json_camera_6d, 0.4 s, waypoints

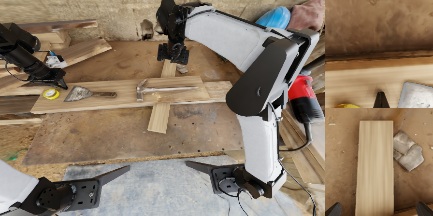R 50 -246 494, 2 -6 100, 99 17 -1, 95. L -469 -100 455, -4 41 91, 100 -2 6, 0. Camera 451, 4 -44 -90
{"right": {"position": [0.050, -0.246, 0.494], "rotation": [0.165, -0.984, -0.063, 0.986, 0.166, -0.007], "gripper": 0.095}, "left": {"position": [-0.469, -0.100, 0.455], "rotation": [-0.044, -0.912, 0.408, 0.998, -0.022, 0.057], "gripper": 0.000}}

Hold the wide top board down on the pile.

{"right": {"position": [0.042, -0.229, 0.541], "rotation": [0.165, -0.985, -0.047, 0.985, 0.167, -0.047], "gripper": 0.095}, "left": {"position": [-0.471, -0.079, 0.478], "rotation": [-0.045, -0.895, 0.444, 0.998, -0.026, 0.049], "gripper": 0.000}}
